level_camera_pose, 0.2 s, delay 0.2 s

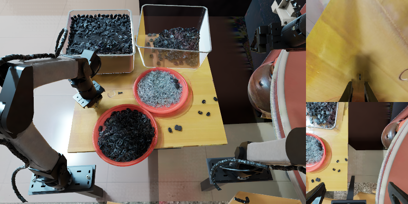R 331 400 411, -2 89 46, 100 -1 6, 93. L -232 689 385, 0 100 1, 67 -1 74, 20. Camera 714, 0 87 50, 100 0 0
R583600353498589546600499506093 L442672346500600501567499574020

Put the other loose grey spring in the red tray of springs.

L442676346500600500568500573020
